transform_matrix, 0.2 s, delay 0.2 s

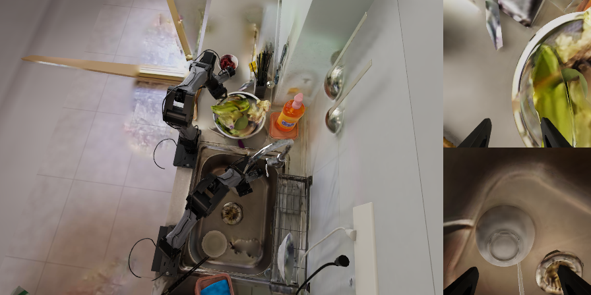R 271 120 112, 25 8 -97, 47 -88 5, 89. L 112 502 318, 45 16 -88, 57 -81 15, 56. Camera 203 -189 1428, -5 35 -94, 99 14 0
right matrix: 0.845 0.474 0.247 0.271 0.471 -0.879 0.076 0.120 0.253 0.052 -0.966 0.112; gripper: 0.089
left matrix: 0.683 0.572 0.455 0.112 0.567 -0.807 0.163 0.502 0.460 0.146 -0.876 0.318; gripper: 0.056

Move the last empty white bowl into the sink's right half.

right matrix: 0.837 0.500 0.223 0.267 0.485 -0.866 0.119 0.135 0.253 0.009 -0.968 0.084
left matrix: 0.683 0.572 0.454 0.112 0.567 -0.807 0.165 0.502 0.461 0.145 -0.875 0.318; gripper: 0.057
